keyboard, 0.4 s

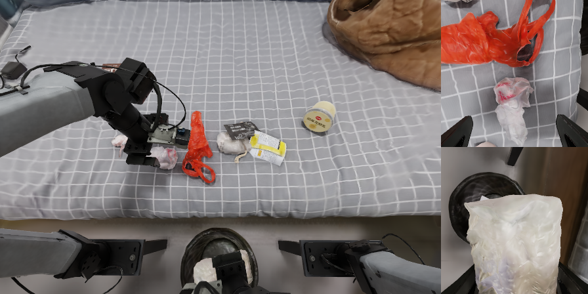R 1 566 -95, -25 95 16, -15 -20 97, 77. L -169 469 207, 19 98 -4, -13 -2 -99, 91. Camera 1113, -1 91 41, 100 1 0

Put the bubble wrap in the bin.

R> a11 f56 s4 x6
